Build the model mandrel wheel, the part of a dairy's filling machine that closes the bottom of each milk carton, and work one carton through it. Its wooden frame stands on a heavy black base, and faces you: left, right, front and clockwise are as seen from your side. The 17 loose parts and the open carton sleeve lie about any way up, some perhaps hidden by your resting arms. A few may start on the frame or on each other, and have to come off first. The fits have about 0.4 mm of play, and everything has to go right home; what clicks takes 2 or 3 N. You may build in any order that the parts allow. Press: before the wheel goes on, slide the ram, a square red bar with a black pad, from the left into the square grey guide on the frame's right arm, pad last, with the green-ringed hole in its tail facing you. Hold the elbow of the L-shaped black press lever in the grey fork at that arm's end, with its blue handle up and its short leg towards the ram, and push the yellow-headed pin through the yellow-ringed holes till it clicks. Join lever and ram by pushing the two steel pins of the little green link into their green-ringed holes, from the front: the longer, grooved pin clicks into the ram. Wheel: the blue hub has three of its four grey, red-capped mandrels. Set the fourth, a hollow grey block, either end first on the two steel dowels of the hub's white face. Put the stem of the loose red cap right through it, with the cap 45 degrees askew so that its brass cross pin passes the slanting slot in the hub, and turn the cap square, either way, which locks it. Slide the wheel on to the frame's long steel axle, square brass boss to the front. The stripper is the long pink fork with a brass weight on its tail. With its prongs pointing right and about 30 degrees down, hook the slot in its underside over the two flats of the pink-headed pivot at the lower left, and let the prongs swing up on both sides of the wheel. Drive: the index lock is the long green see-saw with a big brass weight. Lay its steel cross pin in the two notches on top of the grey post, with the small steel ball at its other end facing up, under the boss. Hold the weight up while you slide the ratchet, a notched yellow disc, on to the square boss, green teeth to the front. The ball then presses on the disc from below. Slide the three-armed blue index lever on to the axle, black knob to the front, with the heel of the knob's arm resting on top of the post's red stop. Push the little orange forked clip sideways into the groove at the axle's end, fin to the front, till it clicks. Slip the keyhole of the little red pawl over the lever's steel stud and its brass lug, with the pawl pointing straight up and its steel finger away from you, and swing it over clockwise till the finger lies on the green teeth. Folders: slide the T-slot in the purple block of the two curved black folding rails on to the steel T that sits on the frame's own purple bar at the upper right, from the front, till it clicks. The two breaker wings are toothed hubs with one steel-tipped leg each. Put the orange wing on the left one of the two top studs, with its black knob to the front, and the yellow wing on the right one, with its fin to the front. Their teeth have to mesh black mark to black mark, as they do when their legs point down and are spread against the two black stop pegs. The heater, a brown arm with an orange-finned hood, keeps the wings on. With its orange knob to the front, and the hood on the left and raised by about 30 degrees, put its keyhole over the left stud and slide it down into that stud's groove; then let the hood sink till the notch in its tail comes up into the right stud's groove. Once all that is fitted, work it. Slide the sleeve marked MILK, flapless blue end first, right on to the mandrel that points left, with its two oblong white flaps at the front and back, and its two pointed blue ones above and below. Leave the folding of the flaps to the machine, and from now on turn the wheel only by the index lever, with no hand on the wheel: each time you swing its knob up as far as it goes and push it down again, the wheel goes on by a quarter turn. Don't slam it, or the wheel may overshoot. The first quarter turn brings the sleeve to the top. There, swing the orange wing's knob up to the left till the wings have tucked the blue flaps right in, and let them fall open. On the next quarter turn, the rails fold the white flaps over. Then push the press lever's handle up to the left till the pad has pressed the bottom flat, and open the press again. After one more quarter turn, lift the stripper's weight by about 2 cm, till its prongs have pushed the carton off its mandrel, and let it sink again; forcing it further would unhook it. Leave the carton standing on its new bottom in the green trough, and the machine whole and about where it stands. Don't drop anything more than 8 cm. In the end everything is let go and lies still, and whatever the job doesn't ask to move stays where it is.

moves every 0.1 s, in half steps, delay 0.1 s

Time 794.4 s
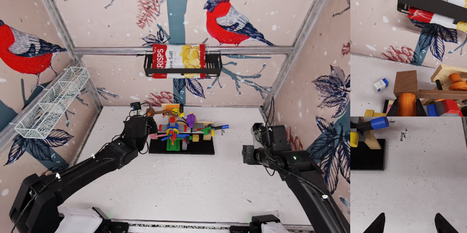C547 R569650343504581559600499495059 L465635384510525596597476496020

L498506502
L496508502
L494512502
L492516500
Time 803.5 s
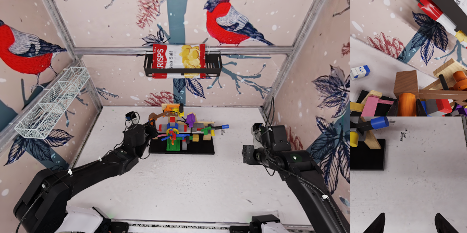C547 R569650343504581559600499495059 L467644384520520596581441496020

L512506501501500478490
L512508499501500480490
L510512499499500484490
L508510500499500488490
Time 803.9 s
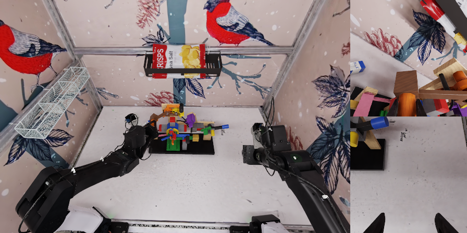C547 R569650343504581559600499495059 L468646384522519596576435496020

L508508500499498490490
L506506500498498494490
L504506500
L504504500
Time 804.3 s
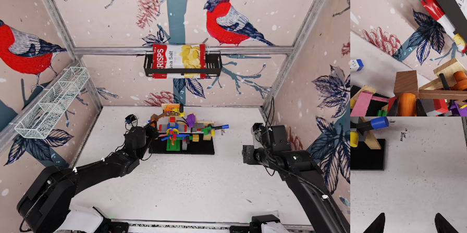C547 R569650343504581559600499495059 L468646384522518596574433496020

L504504500
L504504500
L504504500
L502502500500500498514
L500500500500500500505
L500500500500500500522
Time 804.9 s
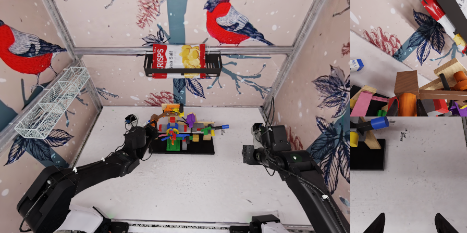C547 R569650343504581559600499495059 L468646384521518596574432497025

L508496498502504500515
L510496497502504500511
L520490495502508498500
L520490495502508498500
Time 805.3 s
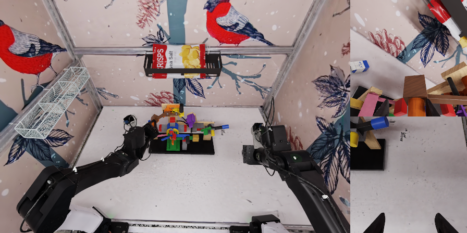C547 R569650343504581559600499495059 L466648385519520596574433499043

L520490495502508498500
L520490495502508498500
L520490495502508498500
L520490495502508498500
L516490497502506498500
L514490497502506498500
L514490497502506498500
L514490497502506498500
L512490497
L512490497
L512490497
L512490497
L512490497
L510488499
L508488500
L504488502
L504488502
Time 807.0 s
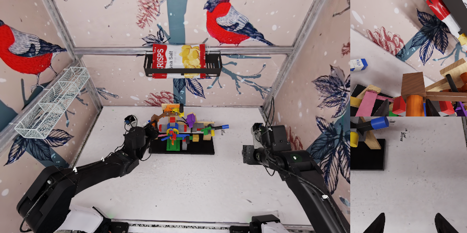C547 R569650343504581559600499495059 L467648384520520596574433498043

L502488502
L502488502
L502488502
L502488502
L502488502
L502488502
L502488502
L502488502
L502492500
L500494500
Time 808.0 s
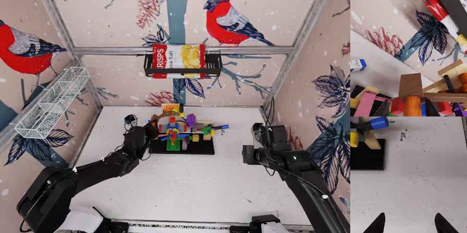C547 R569650343504581559600499495059 L467647385521519596574433498043

L500496500
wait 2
L500496500
L498496492
L493498484500498500500
L486498463
L479506445496498504500
L454516424490498509506
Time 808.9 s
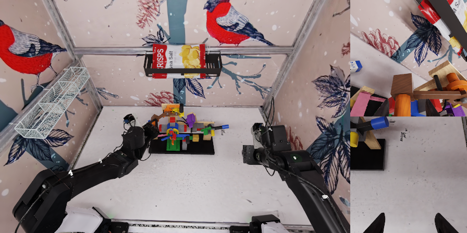C547 R569650343504581559600499495059 L468643382523516596573431494043

L433524415487498511506
L422532430481500525505
L423542452476504539500
L438560509463510562500
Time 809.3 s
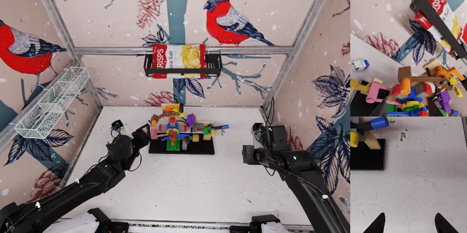C547 R569650343504581559600499495059 L459637369523515596573432493049

L457574552452518577500
L468568580448526577505
L470580586442532575505
L456596576437540567505
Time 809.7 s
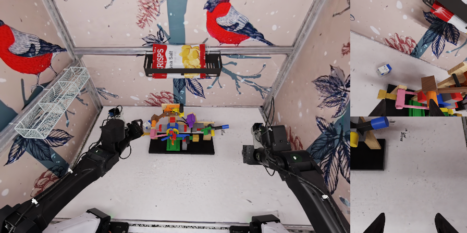C547 R569650343504581559600499495059 L450640380518537591590457500052

L446588569439544559500
L425596564436550547500
L415606557434556538500
L404612549439558527500
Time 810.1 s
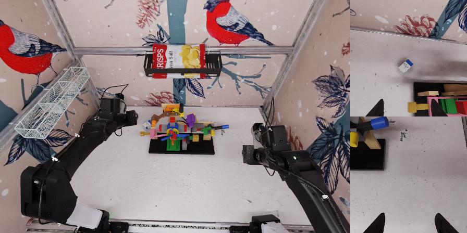C547 R569650343504581559600499495059 L438648397517564575598482493055

L404610543445560519500
L458612540461566520500
L508612546473574521500
L574620540483582525500
